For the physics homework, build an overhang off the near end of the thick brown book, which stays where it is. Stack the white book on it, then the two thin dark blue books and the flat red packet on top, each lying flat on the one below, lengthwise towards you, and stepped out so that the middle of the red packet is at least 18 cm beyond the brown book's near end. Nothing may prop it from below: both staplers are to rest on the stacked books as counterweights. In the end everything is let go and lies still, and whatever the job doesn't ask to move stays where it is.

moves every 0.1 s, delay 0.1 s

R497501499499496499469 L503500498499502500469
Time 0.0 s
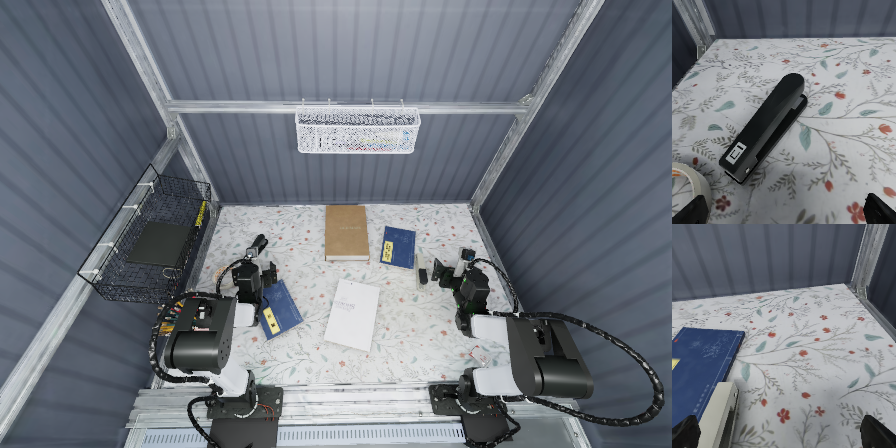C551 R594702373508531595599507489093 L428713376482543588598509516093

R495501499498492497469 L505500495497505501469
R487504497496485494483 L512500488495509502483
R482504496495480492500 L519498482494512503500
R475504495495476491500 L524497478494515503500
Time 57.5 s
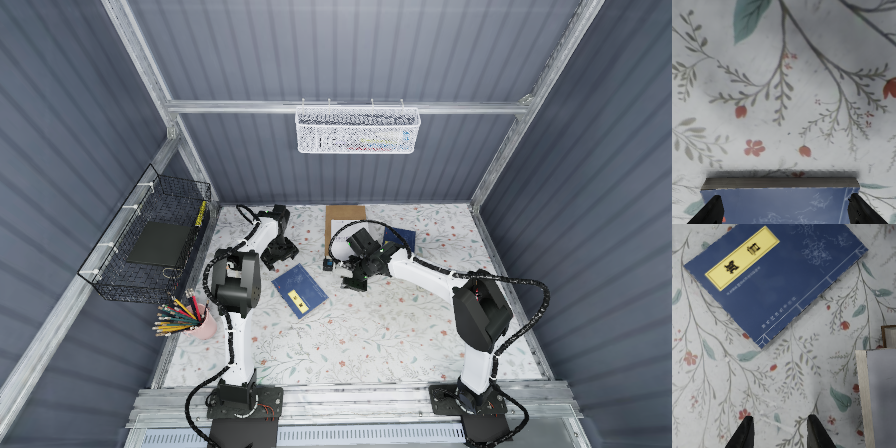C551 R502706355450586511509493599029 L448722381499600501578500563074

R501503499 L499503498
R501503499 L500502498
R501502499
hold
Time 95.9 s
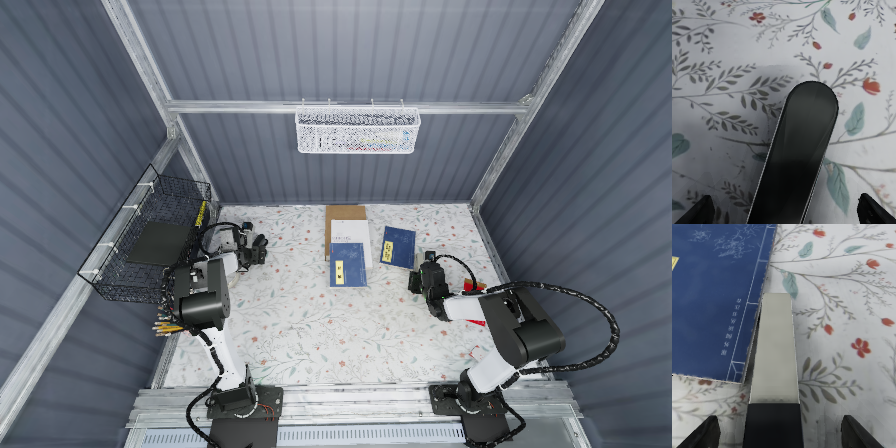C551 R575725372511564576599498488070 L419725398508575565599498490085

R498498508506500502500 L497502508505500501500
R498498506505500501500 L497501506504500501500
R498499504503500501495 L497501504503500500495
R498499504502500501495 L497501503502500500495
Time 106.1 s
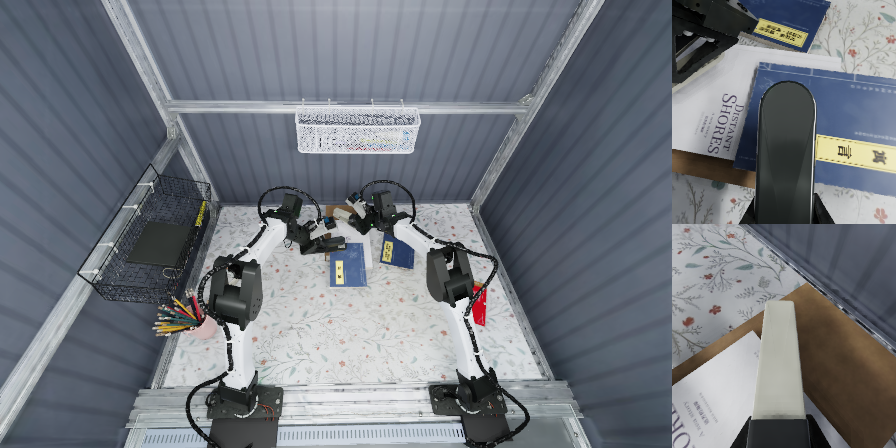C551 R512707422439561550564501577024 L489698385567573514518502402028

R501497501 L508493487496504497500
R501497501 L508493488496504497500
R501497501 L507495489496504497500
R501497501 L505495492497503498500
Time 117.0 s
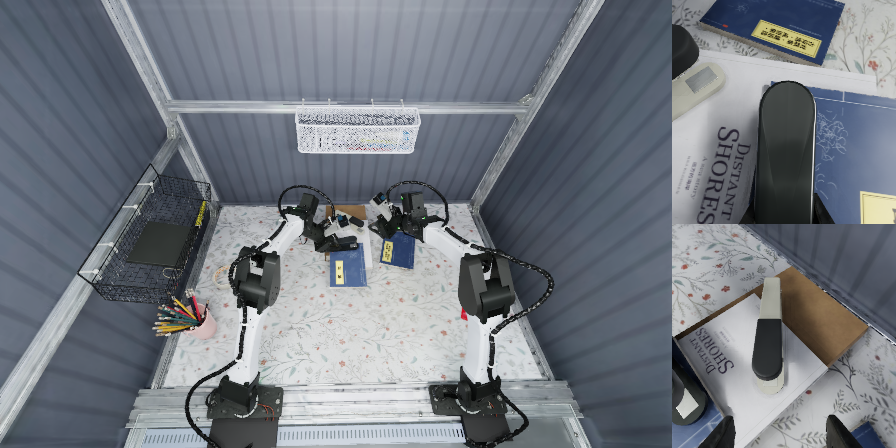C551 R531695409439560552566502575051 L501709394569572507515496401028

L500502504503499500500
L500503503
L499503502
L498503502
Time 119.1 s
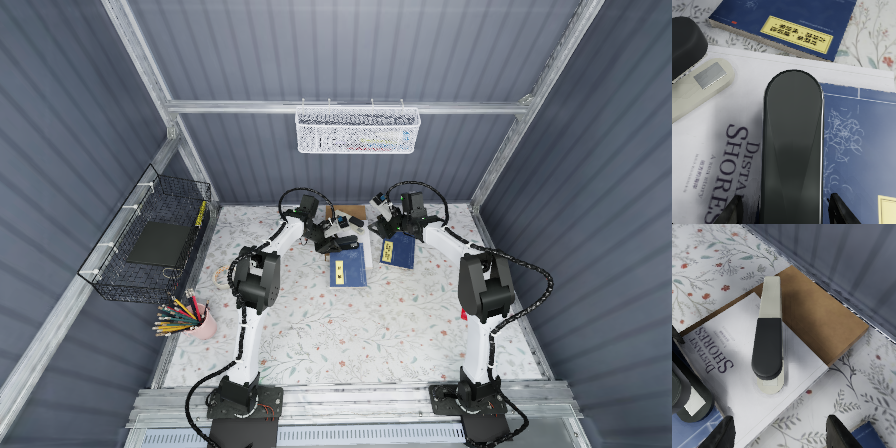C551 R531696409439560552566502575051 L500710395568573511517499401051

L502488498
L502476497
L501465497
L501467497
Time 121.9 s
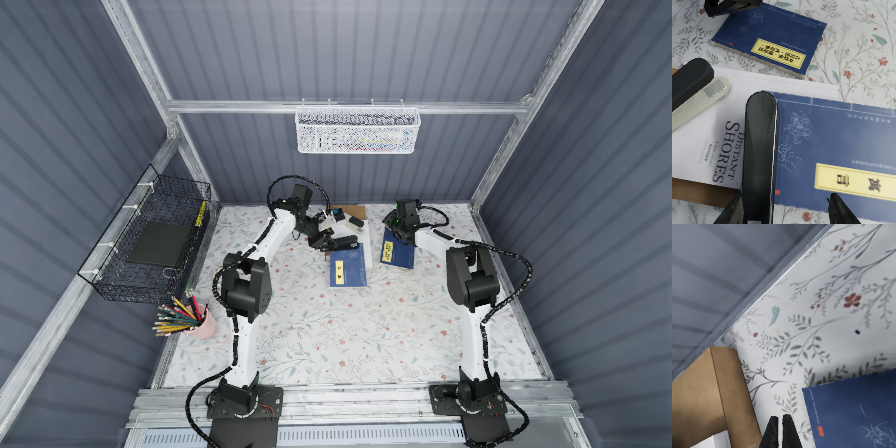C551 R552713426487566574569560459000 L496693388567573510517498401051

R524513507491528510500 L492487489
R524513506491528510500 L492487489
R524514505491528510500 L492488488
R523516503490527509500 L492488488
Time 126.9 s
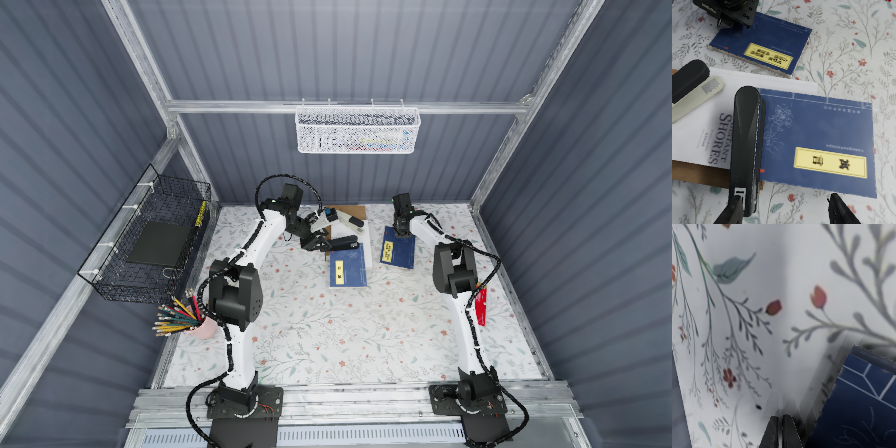C551 R566729431513583555501555416000 L492687382569572510516498401051

R485524440478496503500
R483521433476495503500
R481519428475495503500
R481518427475494503500
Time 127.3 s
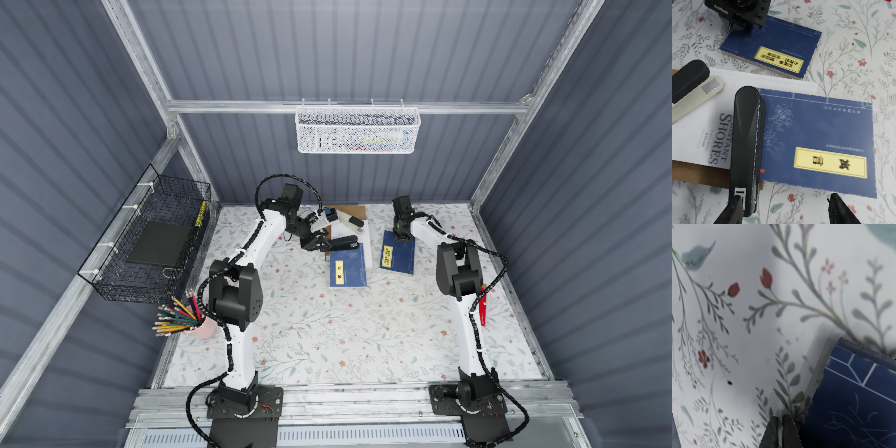C551 R564729422510587549501549413000 L492687382569572510516498401051

R482514430476495504500
R484511431477495504500
R486509432478496503500
R487507432478496503500
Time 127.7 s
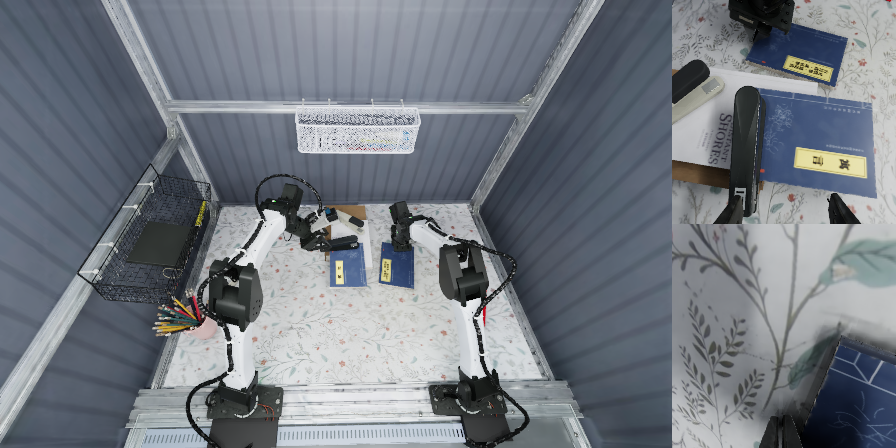C551 R559729408506593537504537407000 L492687382569572510516498401051

R487506433479496503500
R490506447482497502500
R492505450483497502500
R493504454485497502500
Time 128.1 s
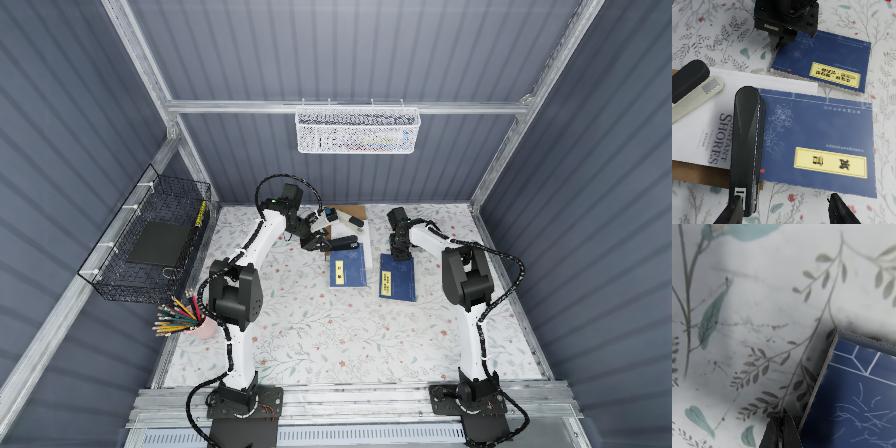C551 R556730397503596526507526404000 L492687382569572510516498401051

R494503452485497502500
R494503456486498501500
R494502461487498501500
R495502464488498501500
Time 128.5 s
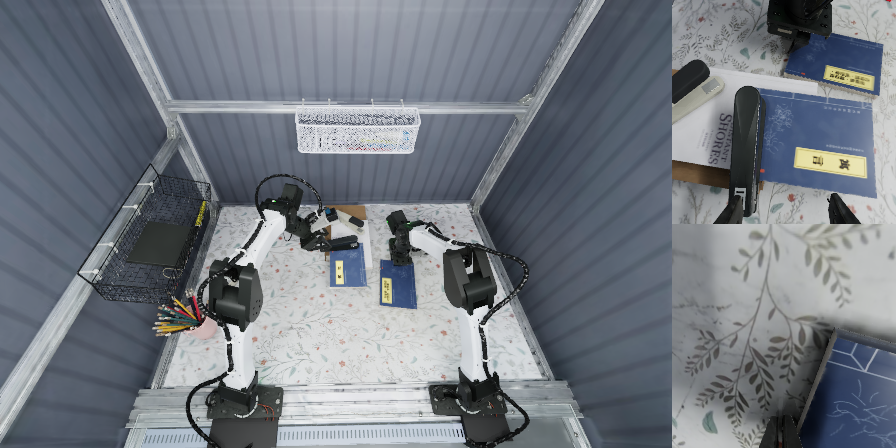C551 R555730390502598520508520402000 L492687382569572510516498401051

R496501464489498501500
R496501465489499501500
R496501466489499501500
R496501469490499501500
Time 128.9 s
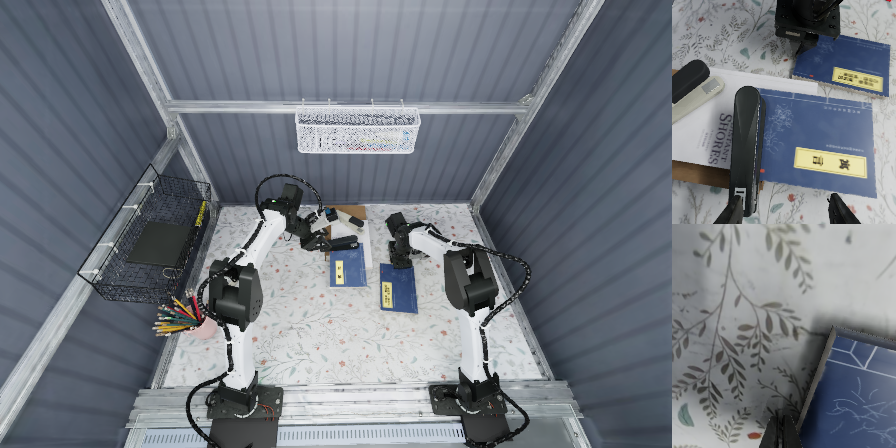C551 R554730386501599517509516402000 L492687382569572510516498401051

R496499471492499501500
R496497474493498500500
R496497477494499500500
R497497480494499500500
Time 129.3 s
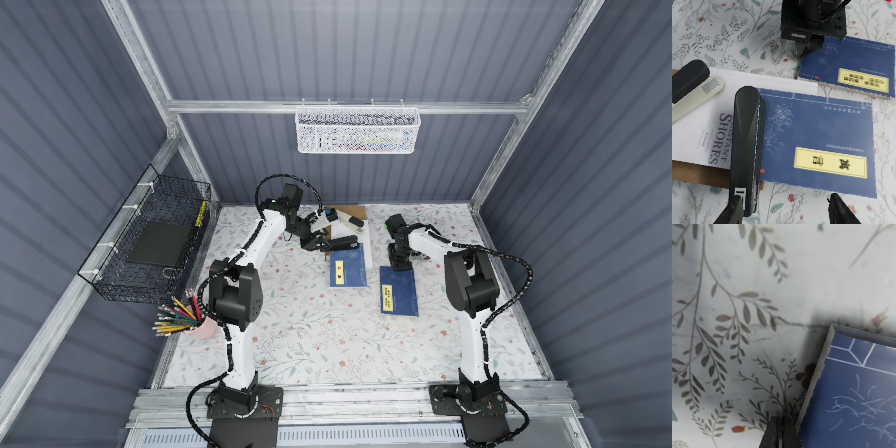C551 R554730384501599515510515402000 L492687382569572510516498401051

R498497481494500501500
R499497481495500501500
R499497481495500500500
R499497482495500500500
R498497486495500500500
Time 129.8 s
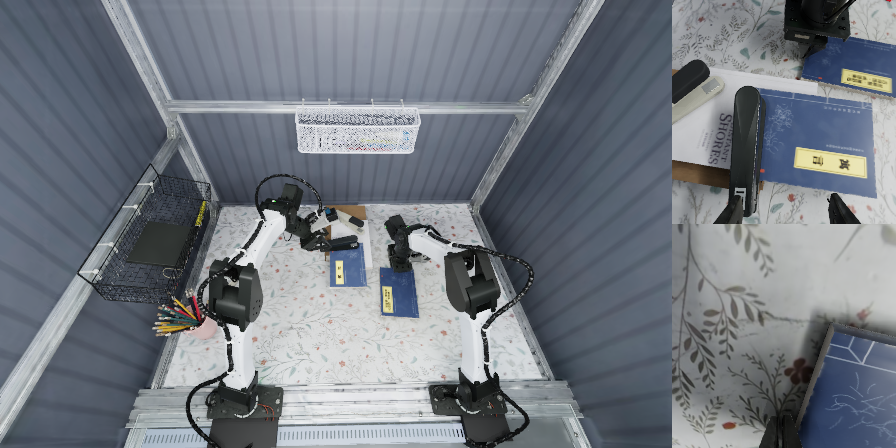C551 R553729382501599513510513401000 L492687382569572510516498401051

R499499490497500501500
R500500494
R501500497
hold
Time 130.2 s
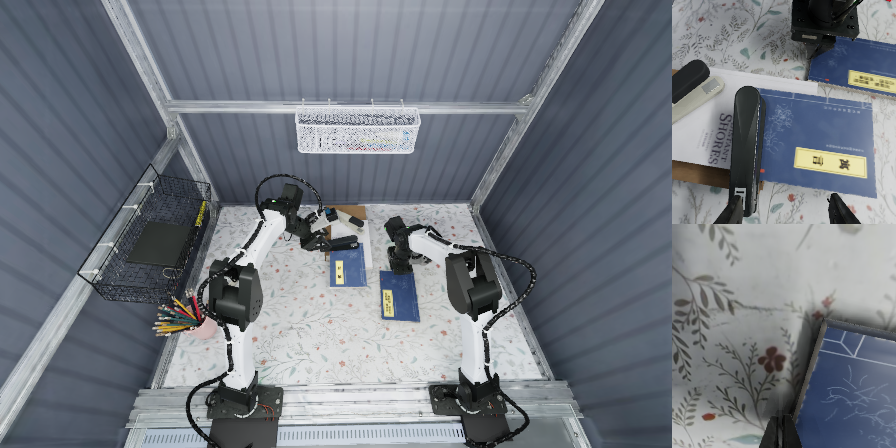C551 R553729378500599510511510401000 L492687382569572510516498401051

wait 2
R502498511502500499500
R504496520503500499500
R504484522503500499500
R503476522503500499500
R507485512500499501540 L509505489499496502511
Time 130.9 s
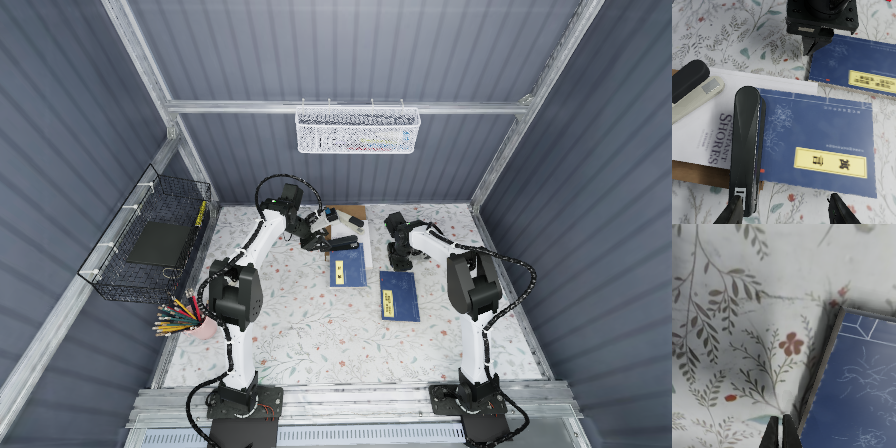C551 R552724382499599513510513401000 L492687382569572510516498401051

R511497503497497502540 L518511479497492505511
R512504498495496504540 L523514472497490507506
R511503498496496506527 L529506469499489507500
R509502497497495507518 L529500474503488507500
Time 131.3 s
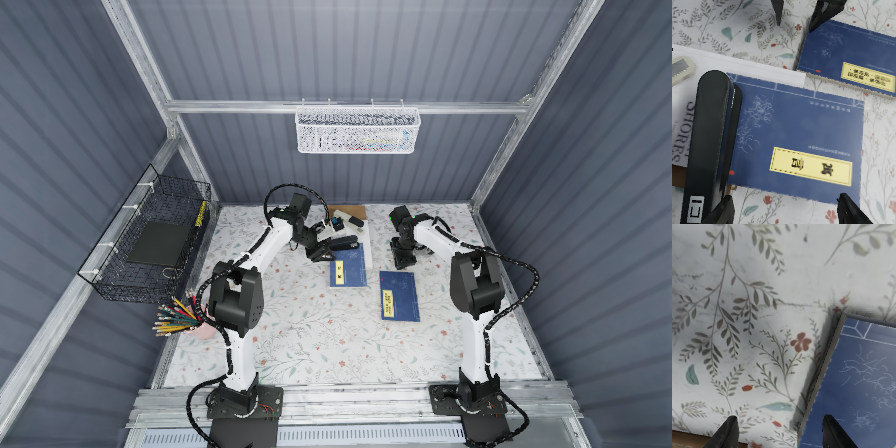C551 R555721382496599510511510401054 L496694375564576508521492403061

R509500496497495507506 L526501476503486507500
R509497496498494508500 L525504477502486507500
R509494497499494508500 L525508476502485506500
R509493497499494509500 L524509476501485506500
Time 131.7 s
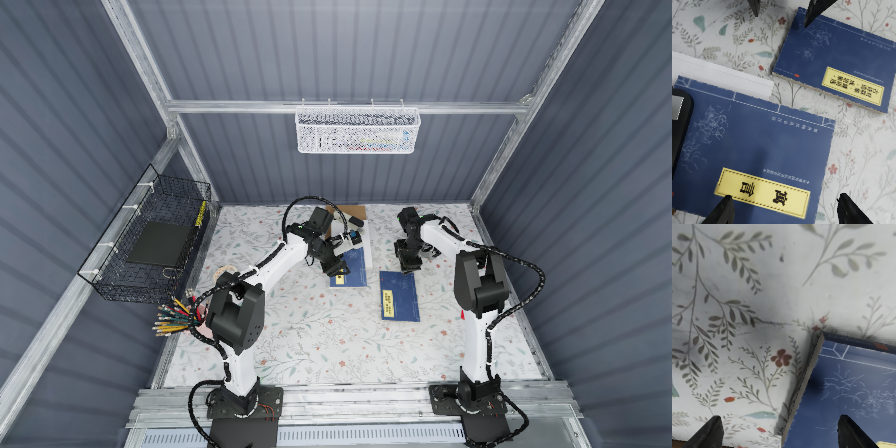C551 R558722380489599504513505401065 L506697365557582511530492405061

R509494497499495509500 L524508475502485506500
R509495496499495509500 L524506477502485506500
R509495495499494508500 L524507476503485506500
R509495495499494508500 L523508476502484506500
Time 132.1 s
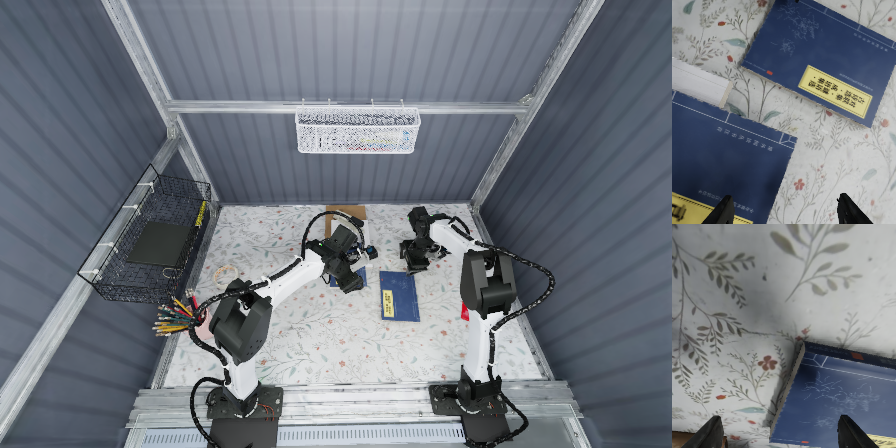C551 R561721377481598500515503401066 L516703354548587513539493408061

R508495496499494508500 L522509476502484505500
R509496496499494509500 L522510476502484505500
R509497495498494509500 L521515477501484506500
R509498494498494509500 L521521477500484507500
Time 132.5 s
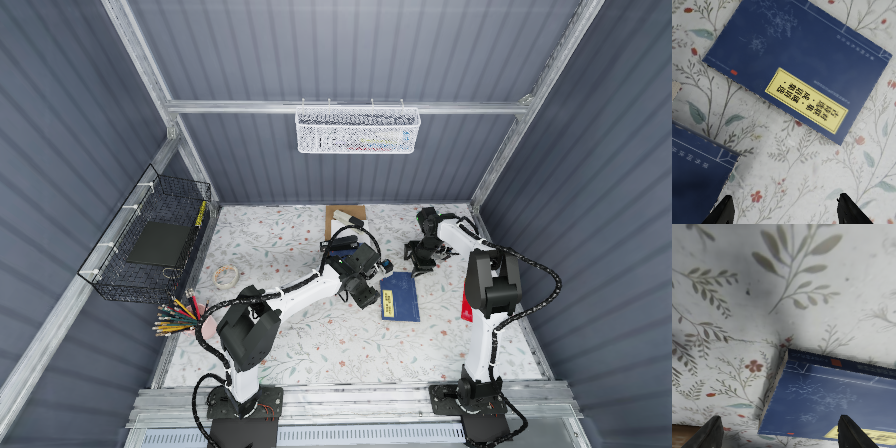C551 R564720376474596496519501402066 L525706344540590517548495413061

R508499494498495509500 L520526478500485507500
R505500496499495507500 L513519488501487505500
R504503496499496506500 L511515494502489503500
R503505497499496505500 L510512498503490502500
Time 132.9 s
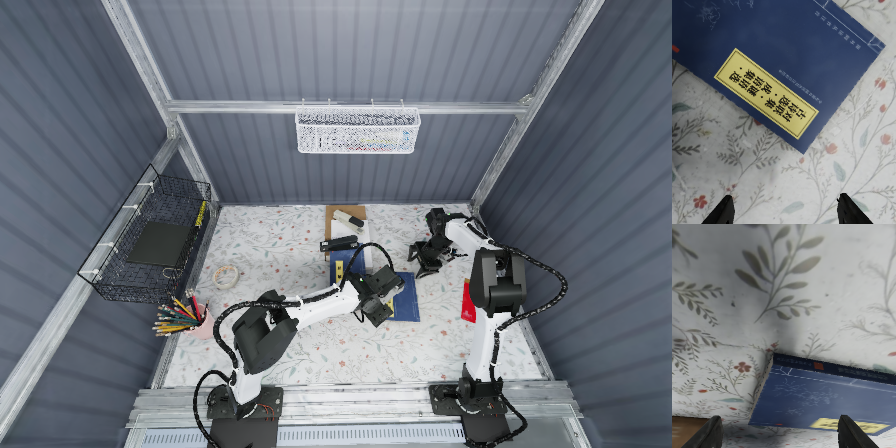C551 R567719374467594493521500402066 L531714334532593517556496418061

R504507497499496505500 L511513498503491502500
R505508498499497505500 L511514496503493502500
R504508498498497504500 L511510496503494501500
R503510499498497504500 L508507500504495500500
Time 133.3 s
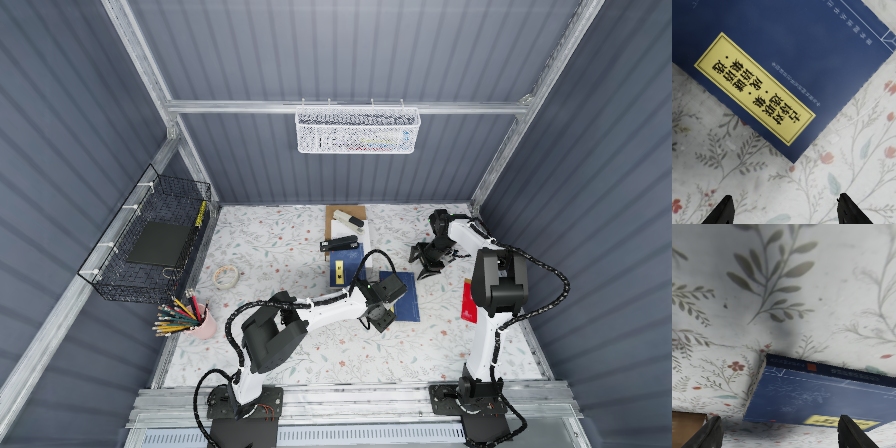C551 R568719373464593491523500403066 L533719332527595518562497422061

R501511500498498503500 L506506504504495500500
R501513501499498503500 L505506504504496500500
R502515501498498502500 L504508503504497500500
R502517500498499502500 L504509502504498500500
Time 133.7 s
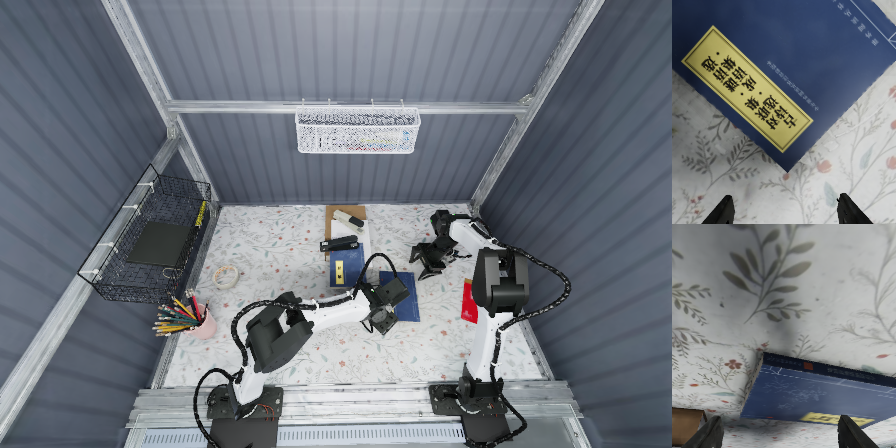C551 R568719372462592491525500403066 L534721332526595519565498424061

R502518501 L504508502503498500500
R502517501 L502508502503498501500
R502515503 L500507501503499502500
R502514504 L500504501503499501500
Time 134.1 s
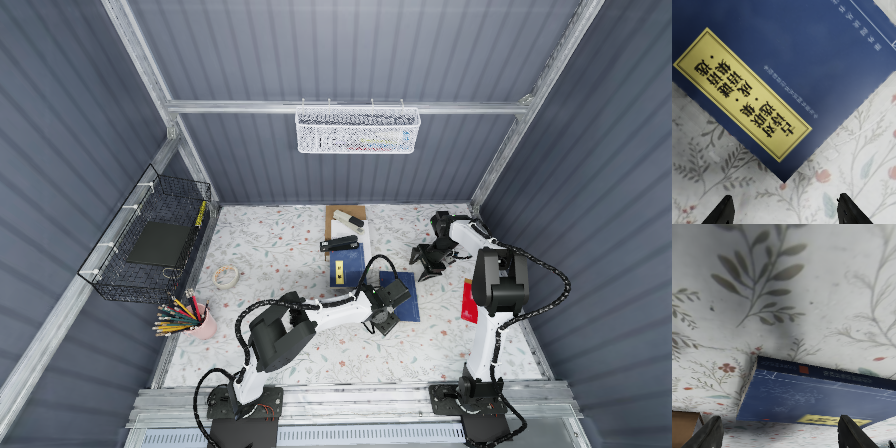C551 R568720371462592489525499403066 L535723332526595519565498424061

R502514504 L500502501503499501500
R502514504 L500502501503499501500
R501512503 L500502501503499501500
R500507503 L500502501
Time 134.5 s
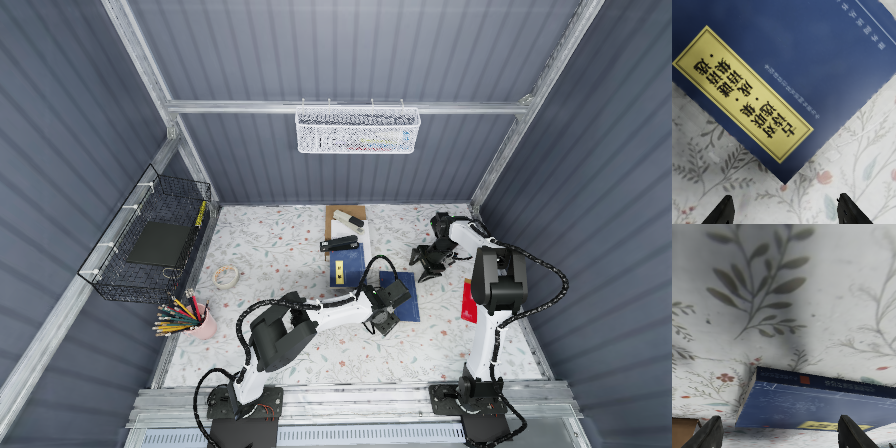C551 R569722372461591488525498403066 L535723332525595520566498425061

R500502502 L499502501
L498502501
L498503500
L498503499
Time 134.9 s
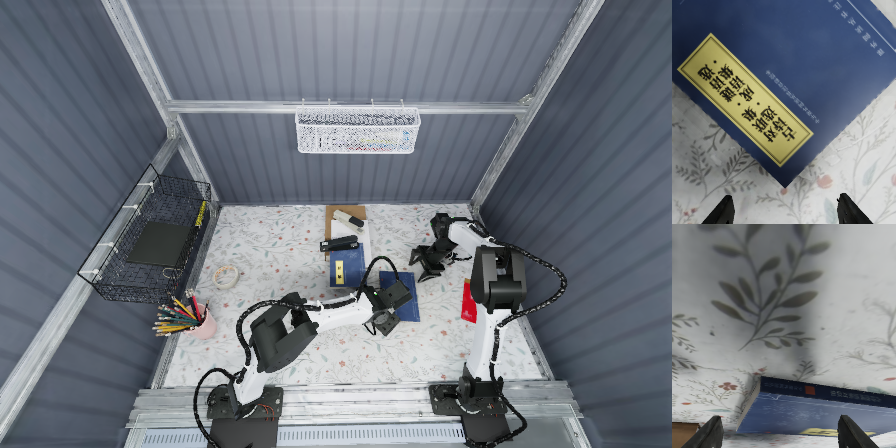C551 R569723372461591489526499403066 L535723332525594522566500425061

L498503499
L498503498
L498502499
L499501499
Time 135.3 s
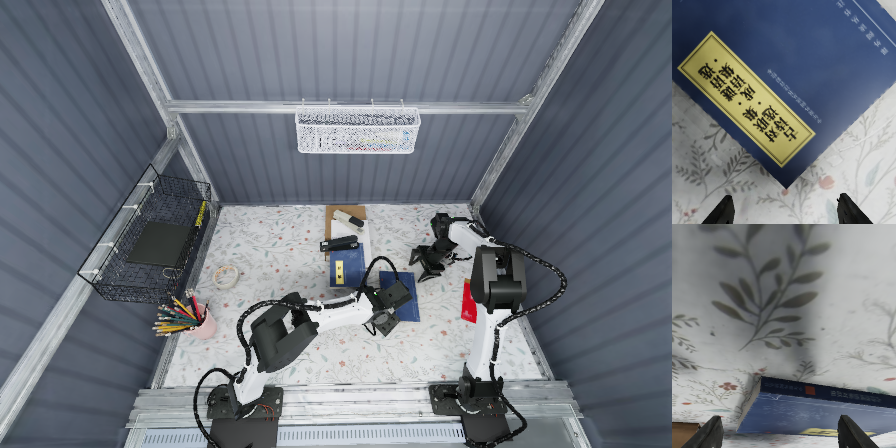C551 R569723372461591489526499403066 L535723332525594522566500425061

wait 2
R501502501 L501501500
R502505502 L502503501500500499500
R502507503 L502503502
R503507505501499500500 L503503502501500498500
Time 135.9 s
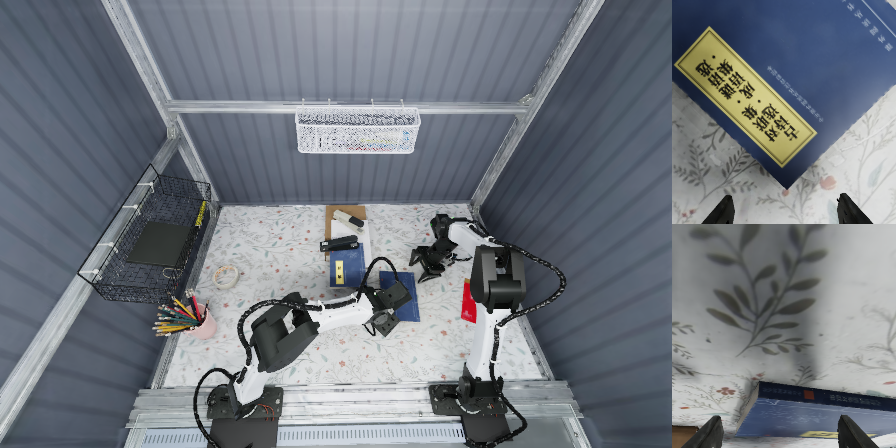C551 R569725372461591488525498403066 L535724332525594522566500425061

R503506506 L504503503
R502504507 L503503502
R501503506 L502504502
R500503505 L501506501
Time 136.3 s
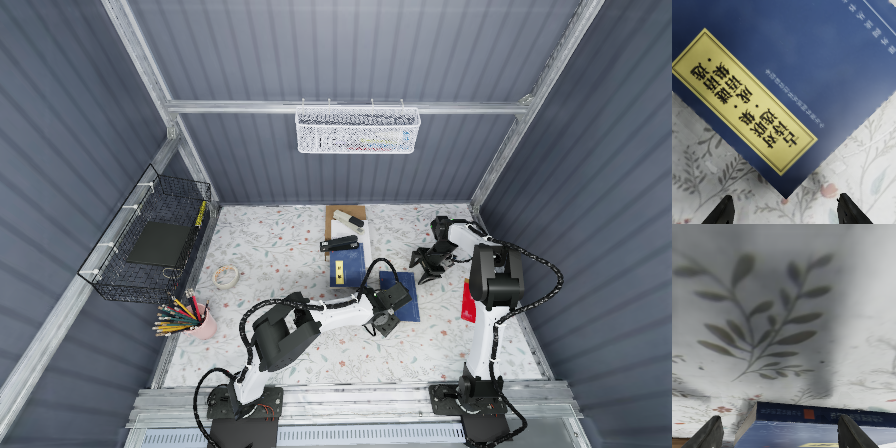C551 R570727372461591487526497403066 L535726333525594523566500425061

R500503504 L500508501
R500505502 L500509501500500501500
R500506500 L501508501
R500505499 L501505501
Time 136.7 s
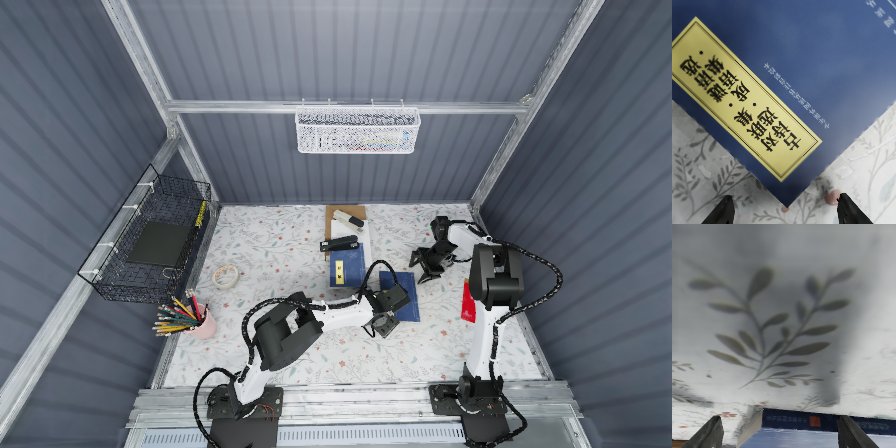C551 R570728373461591488526499403066 L535728332525594522566500425061

R500506501 L502504501
R500507501 L501505501
R500508501 L500509501
R500500500 L500500500
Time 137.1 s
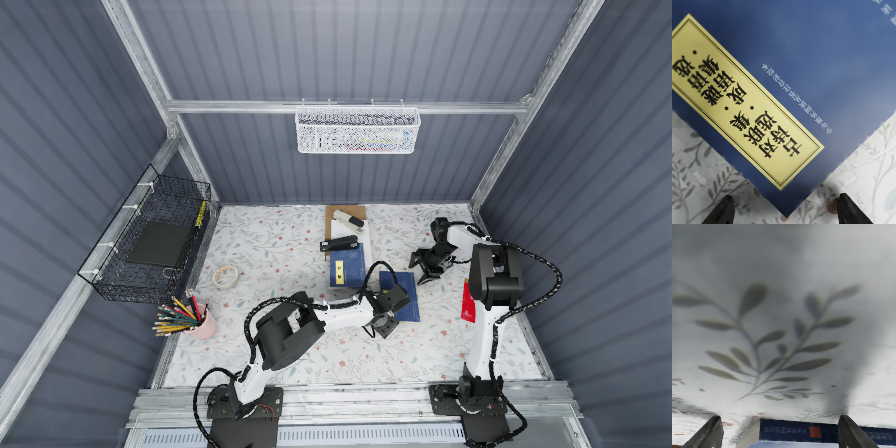C551 R570730373460591489526499403066 L535729333525594523566500425061

R500500500500500500500 L500500500
hold
hold
R498503497499500499495 L498504500499500502495
R496506494498499498495 L496507499498500504495
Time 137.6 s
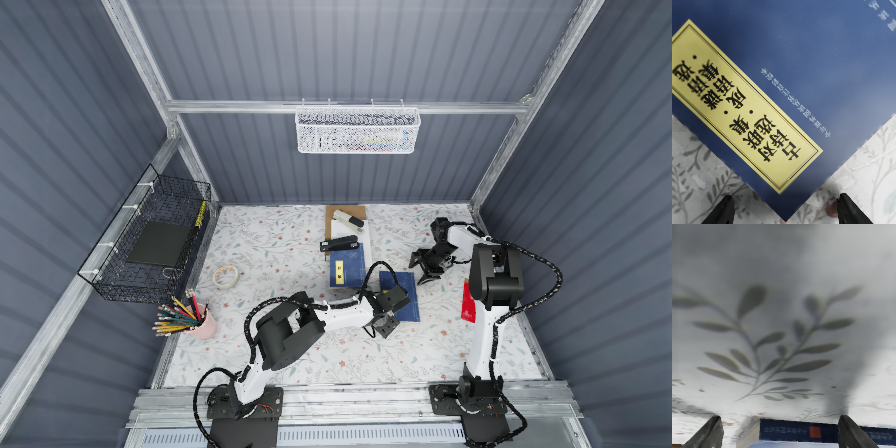C551 R570730373460591489526499403065 L536729333526594523566500425061

R494506490497499498490 L499506503499500503490
R494506485494499498490 L501505507500499502490
R494508480492499498490 L501507508500499502490
R493510476490499498493 L500508508500499502493
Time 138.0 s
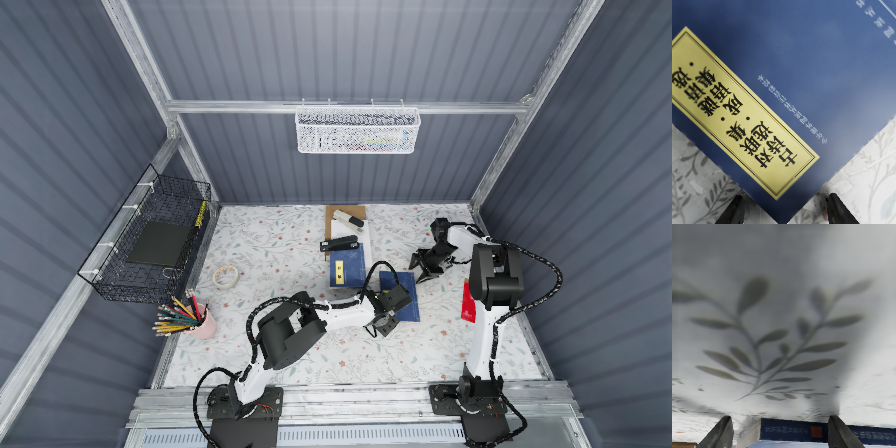C551 R569730373459590489526500403052 L537729333526594523566500425048

R491511469488498498495 L503506511502498500495
R490511463485498498500 L505504515503498499500
R491511463484498498492 L505503515504498498492
R492511465484498498495 L504502514504498498495
